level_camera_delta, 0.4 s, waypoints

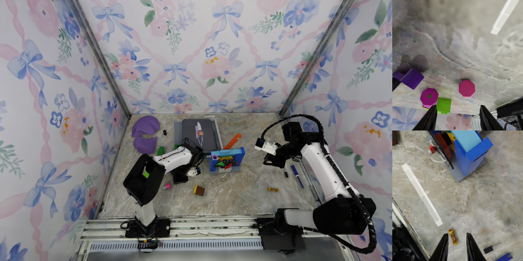R 334 700 368, -33 93 15, 49 4 87, 23. L -114 831 334, -41 91 -4, 23 6 -97, 51. Camera 900, 0 78 62, 100 0 0

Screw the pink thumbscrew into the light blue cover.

R496487501506500504499 L488498485490500506501
